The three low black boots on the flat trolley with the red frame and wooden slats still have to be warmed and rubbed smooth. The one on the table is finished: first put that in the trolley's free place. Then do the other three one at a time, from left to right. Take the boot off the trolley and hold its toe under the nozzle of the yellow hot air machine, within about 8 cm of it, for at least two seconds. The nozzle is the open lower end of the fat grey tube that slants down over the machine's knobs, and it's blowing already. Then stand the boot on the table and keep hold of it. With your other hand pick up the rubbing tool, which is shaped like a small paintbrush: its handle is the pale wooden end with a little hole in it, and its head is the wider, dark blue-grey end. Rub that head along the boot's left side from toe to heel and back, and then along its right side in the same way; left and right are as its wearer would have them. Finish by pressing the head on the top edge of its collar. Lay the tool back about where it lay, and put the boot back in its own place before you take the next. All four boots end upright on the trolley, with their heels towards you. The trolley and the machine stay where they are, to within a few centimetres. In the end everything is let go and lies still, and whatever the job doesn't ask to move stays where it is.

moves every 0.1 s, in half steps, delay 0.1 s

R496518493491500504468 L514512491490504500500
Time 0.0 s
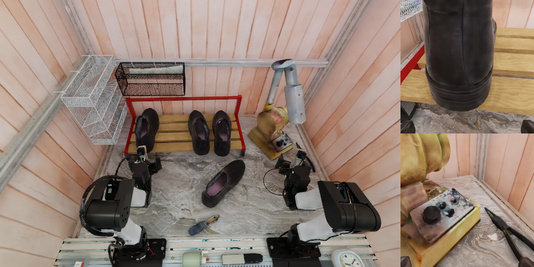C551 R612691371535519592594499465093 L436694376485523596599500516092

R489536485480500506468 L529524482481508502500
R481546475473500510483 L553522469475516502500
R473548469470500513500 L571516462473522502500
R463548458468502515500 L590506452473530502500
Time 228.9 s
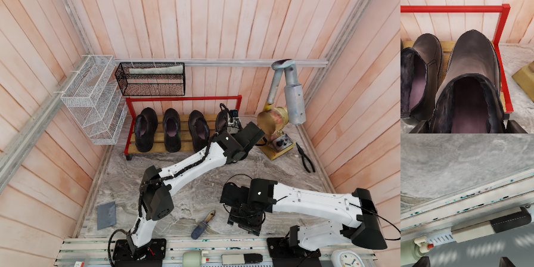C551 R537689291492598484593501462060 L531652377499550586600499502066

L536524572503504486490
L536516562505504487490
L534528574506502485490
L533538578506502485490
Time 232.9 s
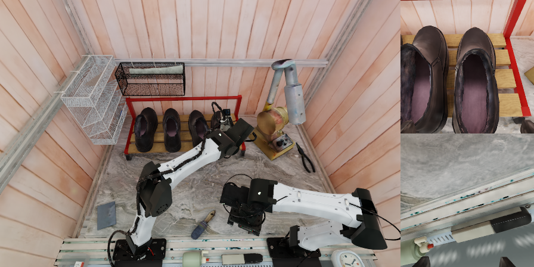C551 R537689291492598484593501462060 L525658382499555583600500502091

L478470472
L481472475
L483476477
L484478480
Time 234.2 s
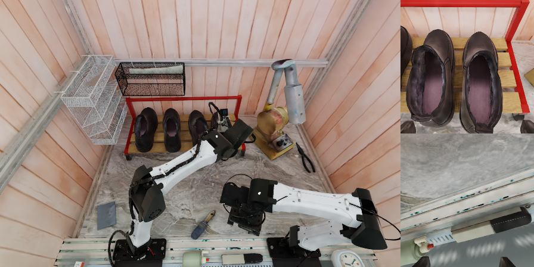C551 R537689291492598484593501462060 L522653378498553584600499504091

L502504500
hold
hold
hold
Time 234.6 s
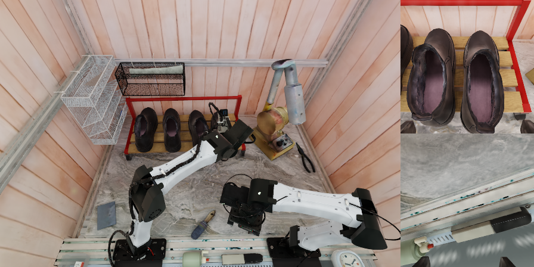C551 R537689291492598484593501462060 L522654378497554584600499504091

hold
hold
hold
hold
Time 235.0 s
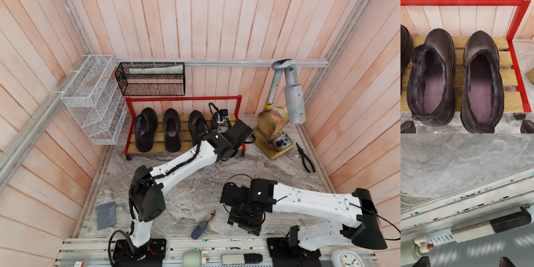C551 R537689291492598484593501462060 L522654378497554584600499504091

hold
hold
hold
hold
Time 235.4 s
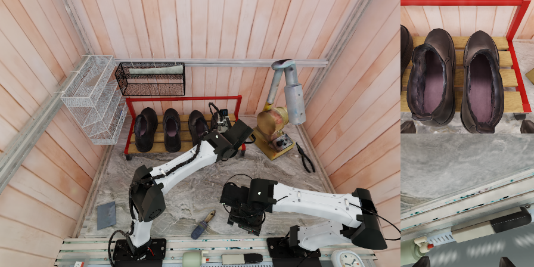C551 R537689291492598484593501462060 L522654378497554584600499504091

hold
hold
hold
hold
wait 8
done
